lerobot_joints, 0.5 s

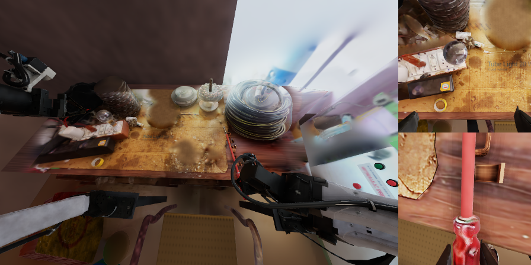R joints 65 79 37 -30 5 54, 127 -164 20, 21 24 -95, 21 -96 -20, 26. L joints 13 77 99 -85 6 11, 271 447 298, 46 1 -89, 2 -100 0, 92. Camera 62 6 559, 49 5 -87, 6 -100 -3
{"right_j1.pos": 64.7, "right_j2.pos": 79.4, "right_j3.pos": 37.2, "right_j4.pos": -30.2, "right_j5.pos": 5.4, "right_j6.pos": 53.7, "right_grip.pos": 29, "left_j1.pos": 12.8, "left_j2.pos": 77.5, "left_j3.pos": 99.2, "left_j4.pos": -85.5, "left_j5.pos": 5.7, "left_j6.pos": 11.0, "left_grip.pos": 100}

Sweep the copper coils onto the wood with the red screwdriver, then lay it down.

{"right_j1.pos": 66.0, "right_j2.pos": 76.5, "right_j3.pos": 41.0, "right_j4.pos": -39.0, "right_j5.pos": 6.8, "right_j6.pos": 55.3, "right_grip.pos": 0, "left_j1.pos": 12.8, "left_j2.pos": 77.5, "left_j3.pos": 99.2, "left_j4.pos": -85.5, "left_j5.pos": 5.7, "left_j6.pos": 11.0, "left_grip.pos": 100}
